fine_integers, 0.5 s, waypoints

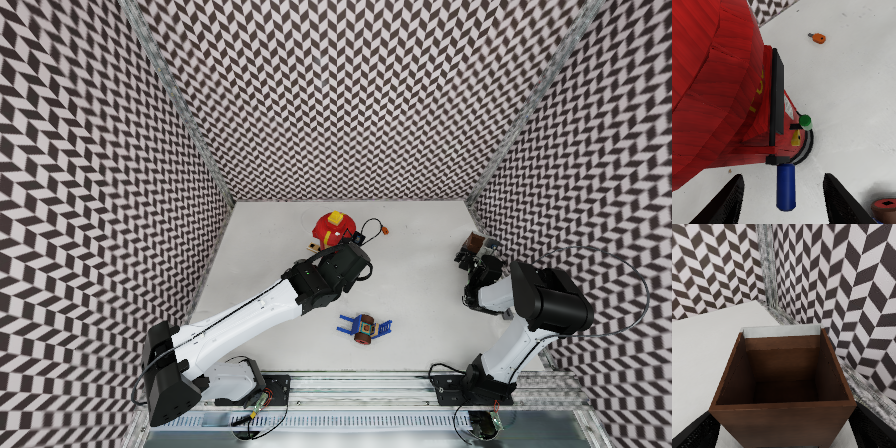R 411 -453 64, 85 -44 -27, -46 -89 0, 90. L 284 54 216, 70 -17 -69, -46 -85 -26, 57. Camera -44 66 797, 63 1 -78, 0 -100 -1
41147,-45331,6405,22354,-5463,16907,9039,28427,5448,21648,-27116,8416,-12118,5659

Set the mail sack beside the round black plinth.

42222,-46022,6131,22316,-5468,16921,9136,28426,5449,21641,-27124,8443,-12097,5727
